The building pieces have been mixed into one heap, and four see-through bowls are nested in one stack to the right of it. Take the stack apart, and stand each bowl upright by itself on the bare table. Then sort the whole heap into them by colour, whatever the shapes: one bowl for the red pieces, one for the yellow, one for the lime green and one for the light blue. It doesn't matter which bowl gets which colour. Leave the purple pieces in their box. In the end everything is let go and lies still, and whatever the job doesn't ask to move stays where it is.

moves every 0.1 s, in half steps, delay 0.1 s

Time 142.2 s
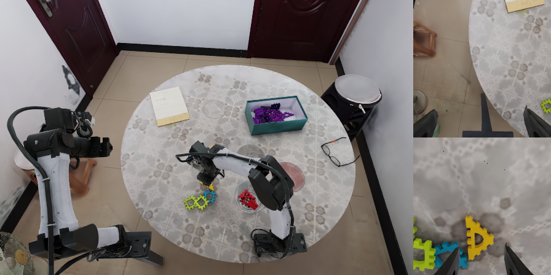C556 R498739350489599507554500584047 L402669350501588547600497505092

R520536483496500493500
R518530485496500493500
R513528487496500496500
R509526492
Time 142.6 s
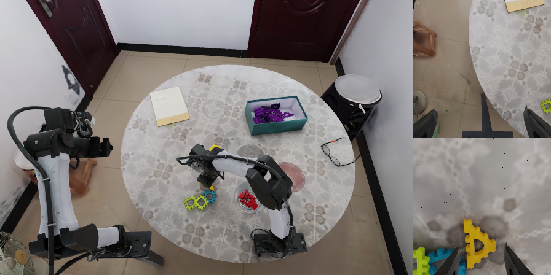C556 R499742350490599507554499584047 L402669350501588547600497505092

R507526493496500496500
R506526494494500494500
R504518496
R503510497
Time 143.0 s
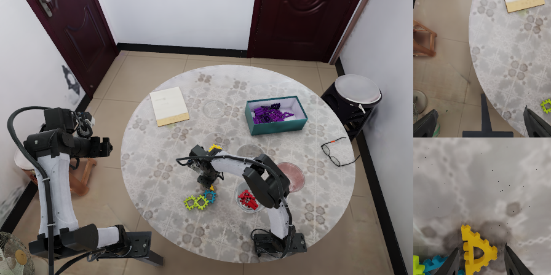C556 R499745350491599506554500584047 L402669350501588547600497505092

hold
hold
hold
R501500499500500500473
R501500499500500500473
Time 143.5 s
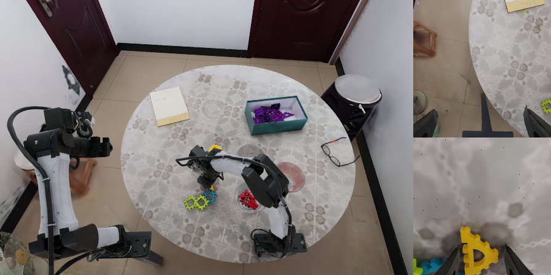C556 R499746350492600505554500584042 L402669350501588547600497505092

R501500499500500500484
R501500499500500500484
R501500499500500500484
R499482501503500503490
R497462503506500506490
R497436503506500506490
R497408503506500506490
R498380527508502509490
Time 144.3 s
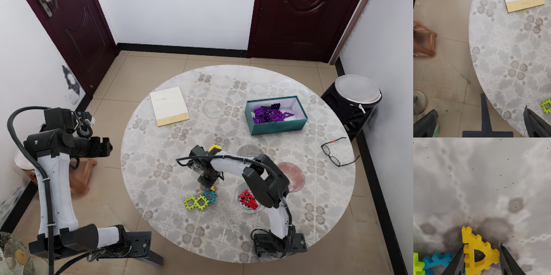C556 R500743349494600504554500584037 L402669350501588547600497505092

R504370547507504510490
R512386567506506509490
R521406581504510507490
R525418591504508507490
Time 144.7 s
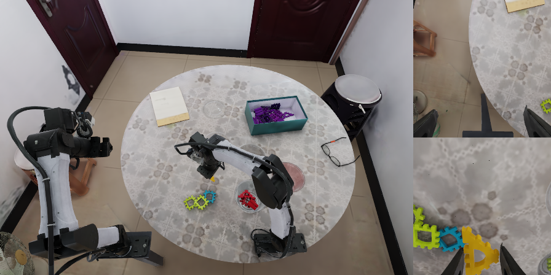C556 R500726355493600505557500582037 L402669350501588547600497505092

R523432592501508504490
R523456592501506504490
R522470591500504506490
R521482575500502506490
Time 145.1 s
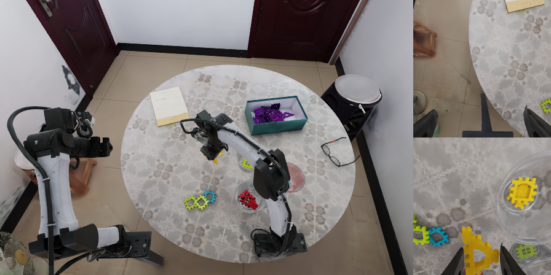C556 R504714370491599508562499578037 L402669350501588547600497505092

R518504572500502506490
R515522572501502507490
R516534571501502507490
R518556552499502504490
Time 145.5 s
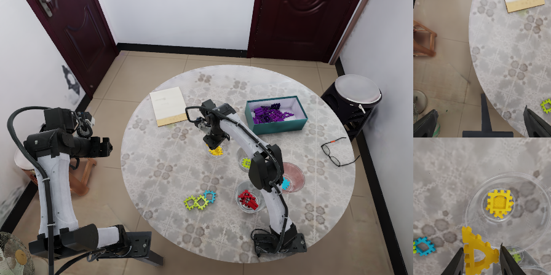C556 R506715383490599510565499576037 L402669350501588547600497505092

R517564534496500504490
R517570514493498501490
R521574502487498498490
R520558497487498498490
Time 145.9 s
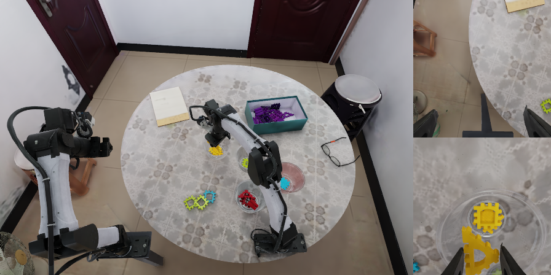C556 R507723390488598513566498575037 L402669350501588547600497505092

R517550500492500500490
R511542503
R511542503
R513542502493500501490
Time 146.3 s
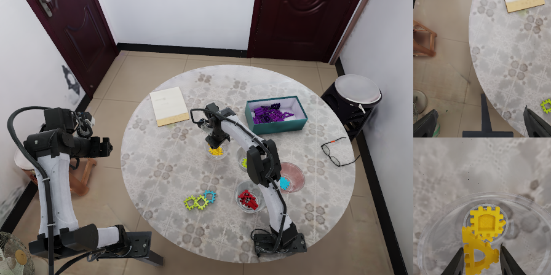C556 R507729391488599512566499575037 L402669350501588547600497505092

R514542500496500501490
R514540497494498500490
R516536496493498501490
R514532500
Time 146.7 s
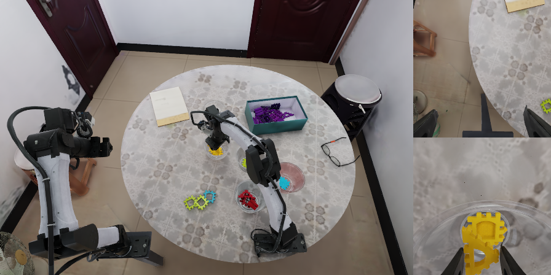C556 R507733392488598513565498576037 L402669350501588547600497505092

R514532497493500501490
R514530494494500500490
R516526493492500500490
R516522493492500500490
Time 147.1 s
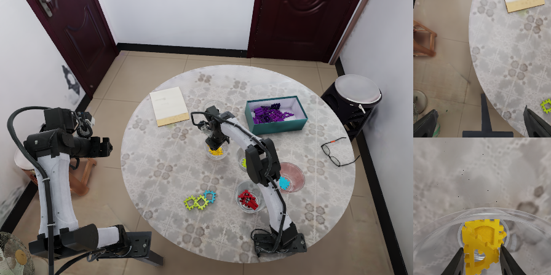C556 R507735392487598514565498576037 L402669350501588547600497505092

R514518494492500500490
R514516494493500499490
R514514494494500500490
R511512494
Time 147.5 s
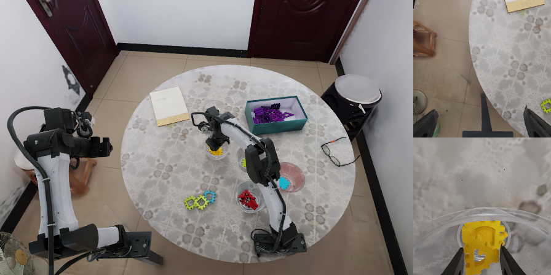C556 R507736392487598513566499576037 L402669350501588547600497505092

R509510494
R503504497
hold
hold
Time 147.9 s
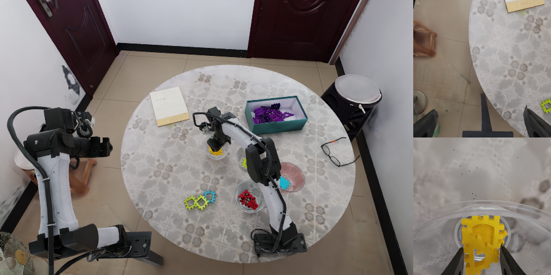C556 R509737392487599511565500576037 L402669350501588547600497505092

hold
hold
hold
hold
R496476510506500503514
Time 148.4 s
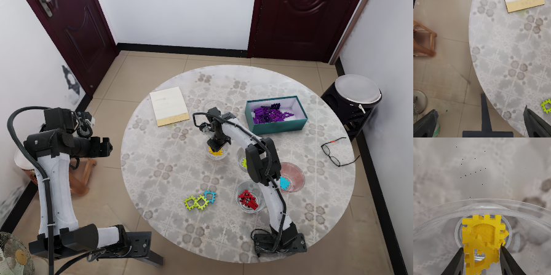C556 R509737391487599510565500576037 L402669350501588547600497505092

R490452518508500506508
R490406507508500506505
R489362497511500506500
R485370476511502506500
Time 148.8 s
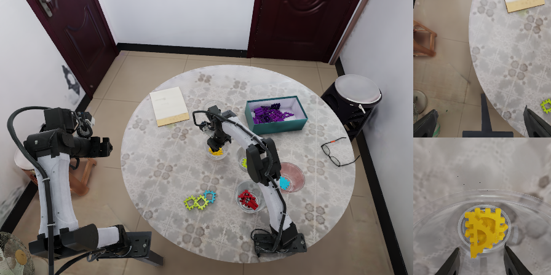C556 R509733390489599508565501576046 L402669350501588547600497505092

R479382456511502506500
R481394443508504503500
R471418428508504503500
R465442419508504503500
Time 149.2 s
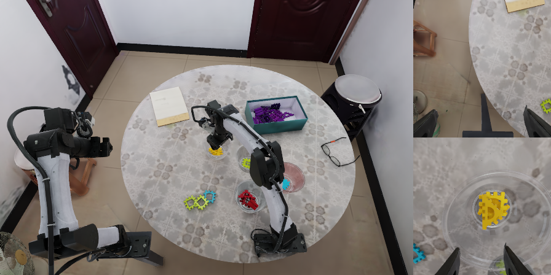C556 R508720384488599508566502575046 L402669350501588547600497505092

R469456429508506503500
R471466430508506503524
R475476429508508503524
R478480426507508501512
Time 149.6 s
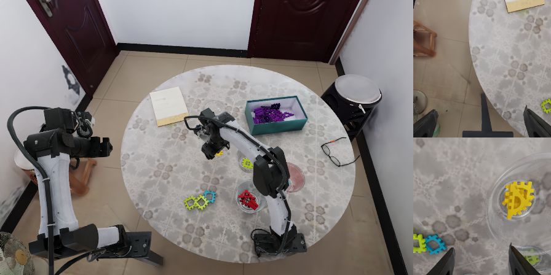C556 R504718371488599507566503575063 L402669350501588547600497505092

R475484423507508501500
R474488425507510501500
R476490431507510501500
R476494431507510501500
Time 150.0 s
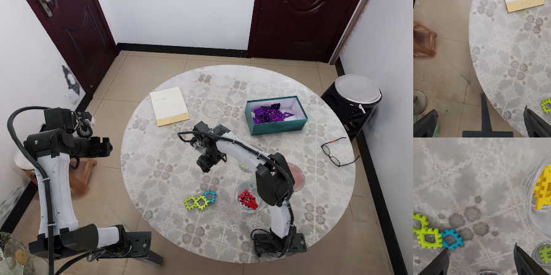C556 R500721358489599506567503575069 L402669350501588547600497505092

R476496431508510503500
R478496432508508503500
R476498431507508501500
R476500431507510501500
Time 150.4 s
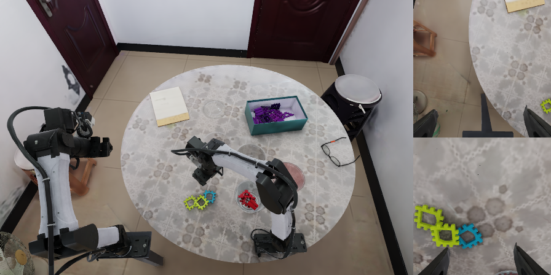C556 R497726346491599505568503574069 L402669350501588547600497505092

R478502435508510503500
R482500445508508503500
R486496457507508501500
R488494467507508501500
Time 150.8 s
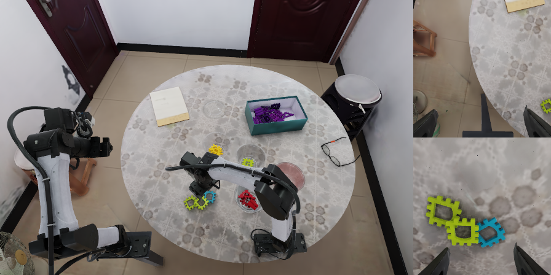C556 R494731334493600504569502573069 L402669350501588547600497505092

R486492474508506503500
R489490480508506503500
R490488484508504503500
R492486486508504503500
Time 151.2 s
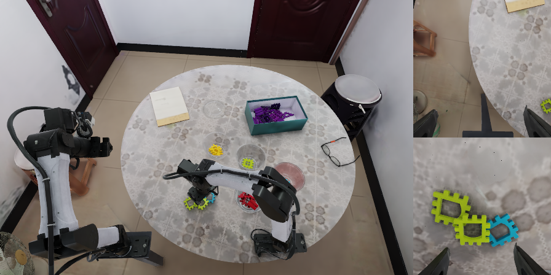C556 R493733330494600504570501572069 L402669350501588547600497505092

R490488487508502503500
R489488486508502503500
R489488486506502503500
R492486491506502503500
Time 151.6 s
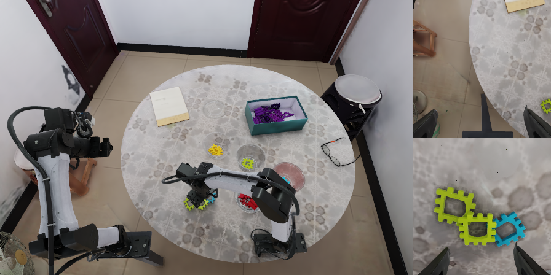C556 R493734327495600504570501571069 L402669350501588547600497505092

R493486496507502504500
R494486497507502504500
R494484497507502501500
R493482499507500504500
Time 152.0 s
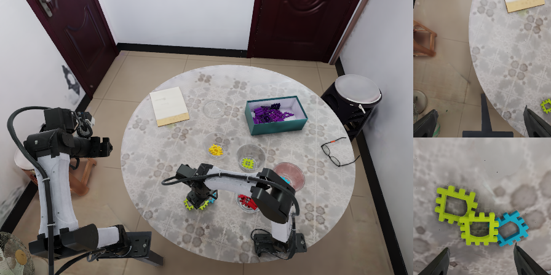C556 R493735326495600504571501571069 L402669350501588547600497505092

R492480500507500504500
R493482501507500504500
R494484503506500503500
R496488501
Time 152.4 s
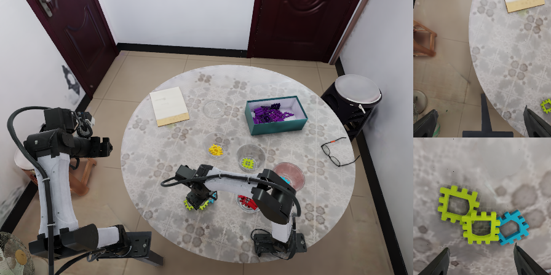C556 R492734326495600506571500571069 L402669350501588547600497505092

R497492503
R497494503
R496494501
R496496501
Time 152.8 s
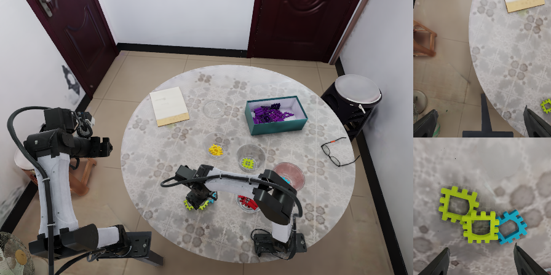C556 R492733326494600507571499571069 L402669350501588547600497505092

R496496501
R496496501
R496496501
R497496500
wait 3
R500518500
R500532500
R503544497
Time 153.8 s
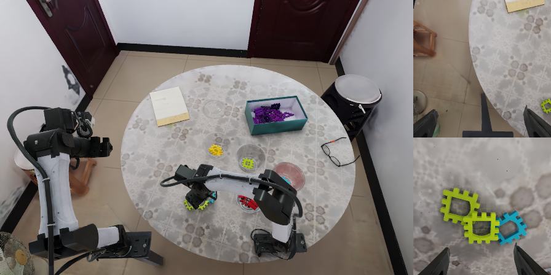C556 R491732327492599508571500571069 L402669350501588547600497505092

R516554493496500496500
R521558490494500491500
R520554489494500491500
R520554489494500491500
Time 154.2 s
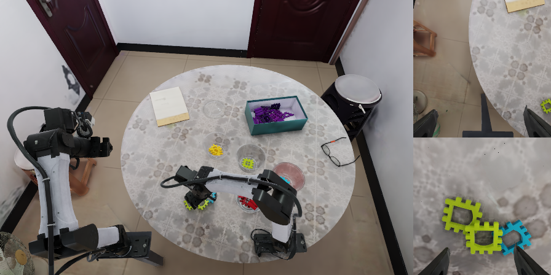C556 R489735328489599510571501571069 L402669350501588547600497505092

R521556490493500490500
R523558489493500490500
R523560489492500489500
R524556487492500489500
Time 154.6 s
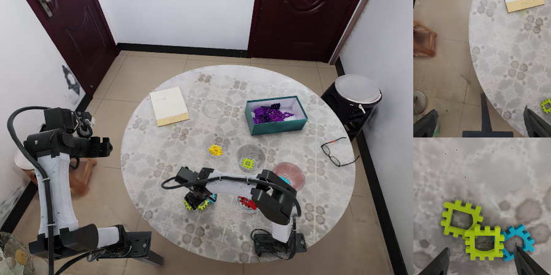C556 R489737328487599510571502571069 L402669350501588547600497505092

R523550489492500489500
R523544489492502489500
R523542489492502489500
R523542489492500489500
R520542489493500490500
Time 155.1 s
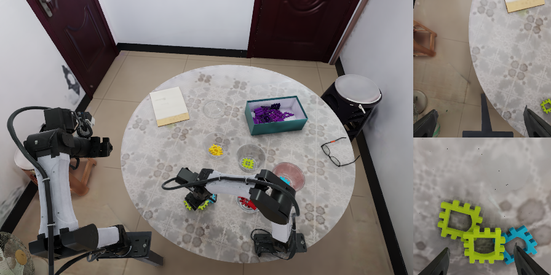C556 R489739327488599510571501571069 L402669350501588547600497505092

R518534490494500491500
R511520494496500496500
R504506499
hold
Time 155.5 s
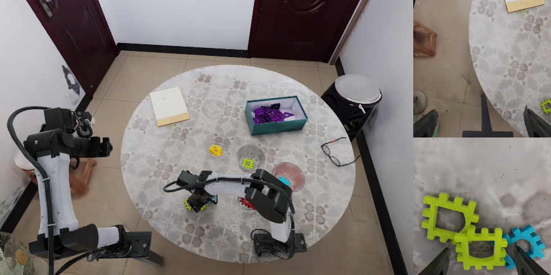C556 R492743326493599508571500571069 L402669350501588547600497505092

hold
hold
hold
R500500500500500500468
R500500500500500500468
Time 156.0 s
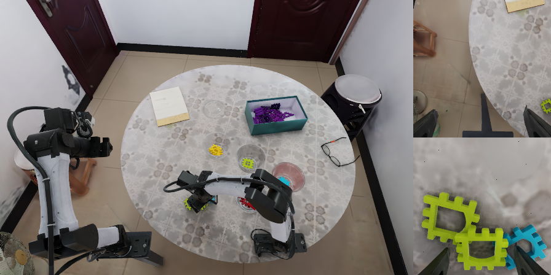C556 R492743326493599507571500571061 L402669350501588547600497505092

R500500500500500500485
R500500500500500500488
R500500500500500500488
R500500500500500500488
R484470507504500507490
R470442515508500514490
R472416514508500514490
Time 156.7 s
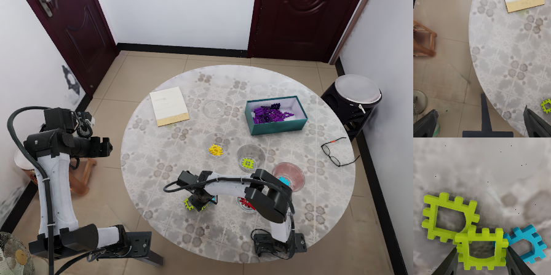C556 R492743326493599507571500571050 L402669350501588547600497505092

R473390515508500514490
R497388528508498514490
R517398543507496513490
R539412551506494509490
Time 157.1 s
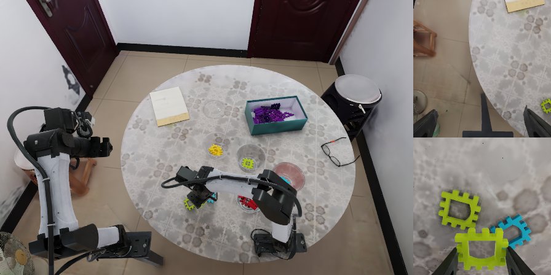C556 R492734327492599507570501571050 L402669350501588547600497505092

R546418558507492507490
R545418560508486509490
R541418558510484510490
R542420560510482510490
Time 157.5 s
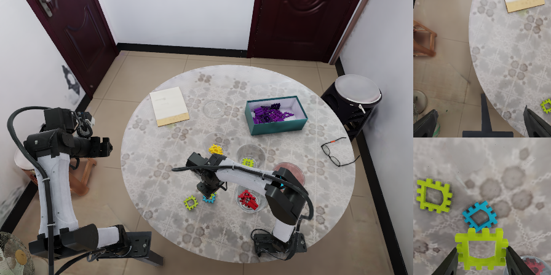C556 R502726334495600506569500572050 L402669350501588547600497505092

R545424560510480510490
R546426558510480510490
R550432560508480509490
R552434561507478507490
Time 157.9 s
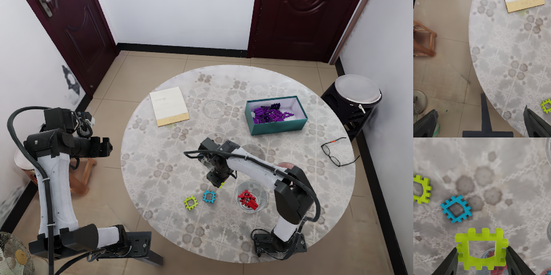C556 R512720343494600505565500576050 L402669350501588547600497505092

R549440558508478506490
R549450561507478504490
R553460560506478503490
R553470560501480501490
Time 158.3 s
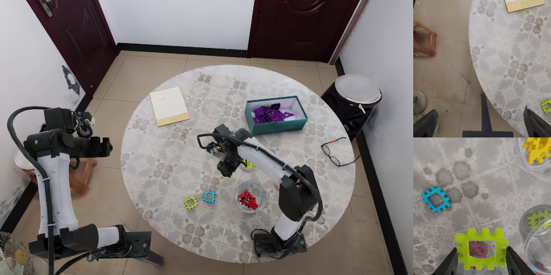C556 R522714352493600505560500580050 L402669350501588547600497505092

R556480560501480501490
R558484561501478501490
R558484558504478501490
R552494561506480503490
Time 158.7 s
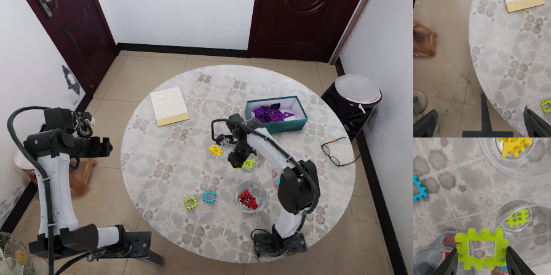C556 R532714361494600503554501584050 L402669350501588547600497505092

R550506563506480503490
R550514563506482503490
R543532553506486503490
R535546538503490503490
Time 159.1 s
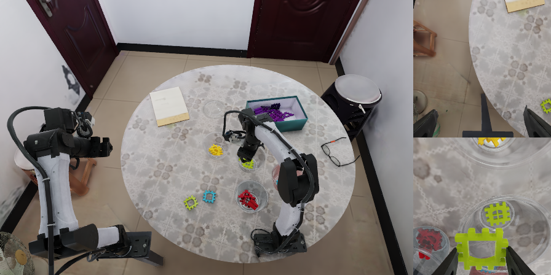C556 R542718370494600503549501587050 L402669350501588547600497505092

R530556519499492501490
R527556502492494500490
R518550499494496500490
R513540502
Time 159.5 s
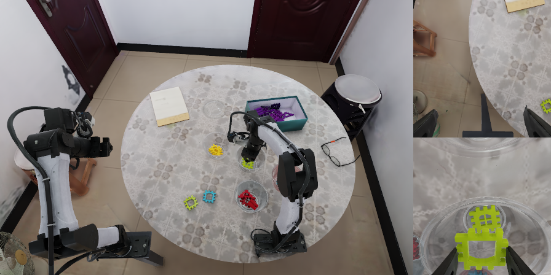C556 R546727374494600503546500589050 L402669350501588547600497505092

R510536499
R509532497
R507526499
R507522499
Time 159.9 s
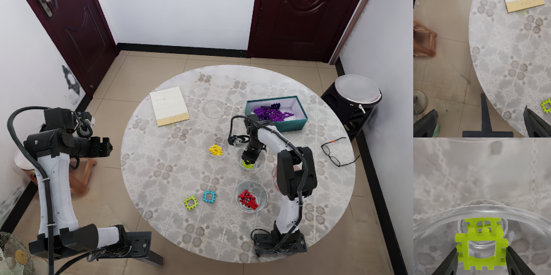C556 R547733374494600503545500589050 L402669350501588547600497505092

R507518499
R507518499496500501490
R507518499
R507518501
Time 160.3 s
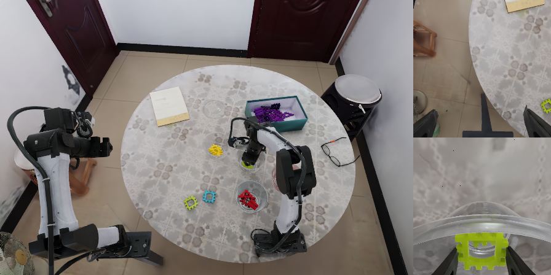C556 R547736374494600502545501589050 L402669350501588547600497505092

R506512500
R506506500
R504502499
R504500501
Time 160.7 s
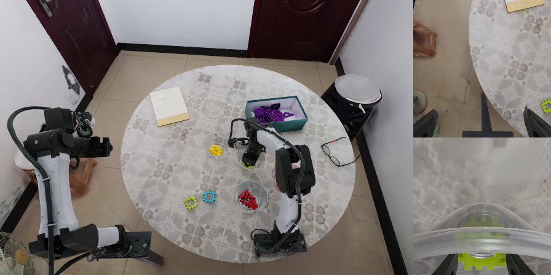C556 R548738374494600502545501589050 L402669350501588547600497505092

R504502499
R504500501
R503500500
hold
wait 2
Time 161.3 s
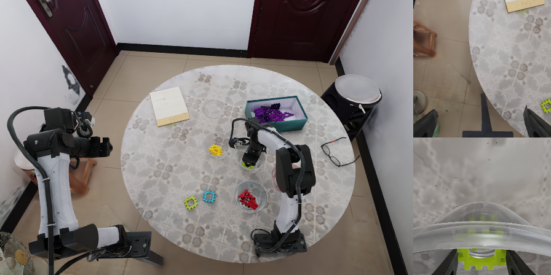C556 R548738374493600501545502589050 L402669350501588547600497505092

R497474514507500501514
R496448527514500503508
R491402517514500503500
R487360504513498504500
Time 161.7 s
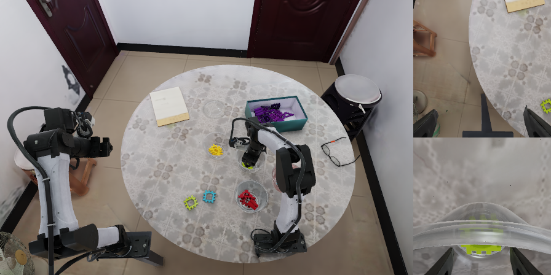C556 R548737374493600501545502589059 L402669350501588547600497505092

R466346488517492509500
R442350481524486513500
R428396464520484514500
R421440451514484514500
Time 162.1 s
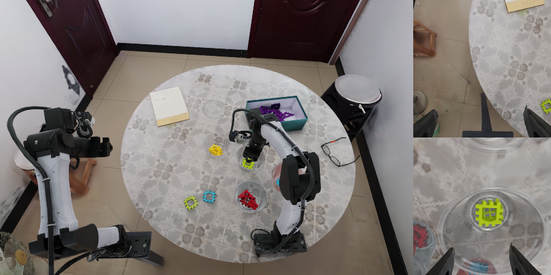C556 R545719370491600503542501591058 L402669350501588547600497505092

R425468441508486514500
R430490434506488511530
R425496439507488513530
R428496442507490513515
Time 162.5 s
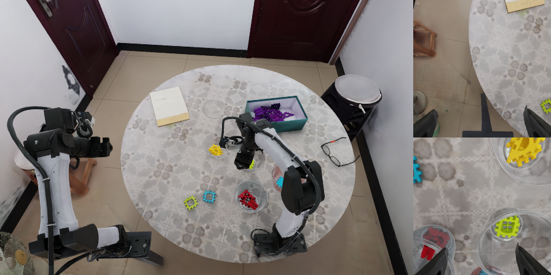C556 R534716362485599504532501595080 L402669350501588547600497505092

R431502442507490513500
R433508443507490513500
R435510443506492511500
R437516444504492513500
